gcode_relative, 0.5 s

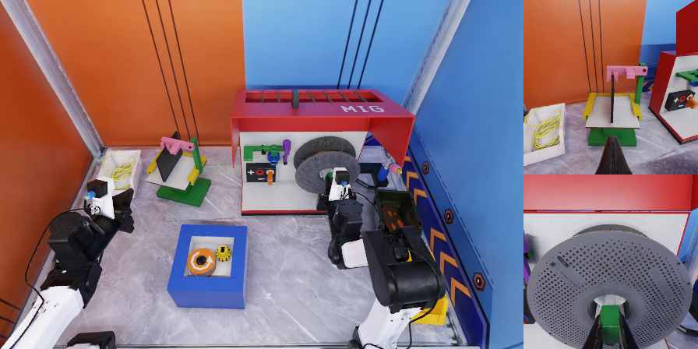R 447 -270 179, 100 1 0, 1 -100 1, 15. L 338 268 257, 96 -26 -8, -26 -97 -1, 0. Camera -127 -58 873, 65 -1 -76, -1 -100 0

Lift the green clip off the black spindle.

T1 G91 G1 X-0.7 Y2.1 Z26.8 A-0.1 B0.2 C-0.1 S6.7
